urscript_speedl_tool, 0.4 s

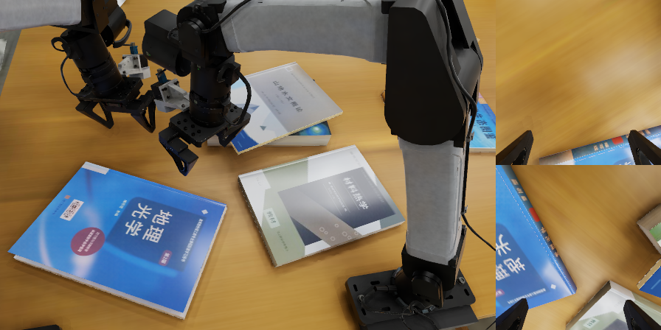R -30 472 373, -6 100 -7, 65 9 75, 95. L -184 517 472, 25 97 -8, 92 -26 -28, 95. Camera 567, 8 80 60, 100 -9 0

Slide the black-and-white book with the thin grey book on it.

speedl(in_tool([0.009, 0.129, -0.037, 0.32, 0.10, -0.34]), a=5) # right
rq_move(0) # right
speedl(in_tool([0.048, 0.021, 0.001, -0.09, 0.10, 0.40]), a=5) # left
rq_move(0) # left
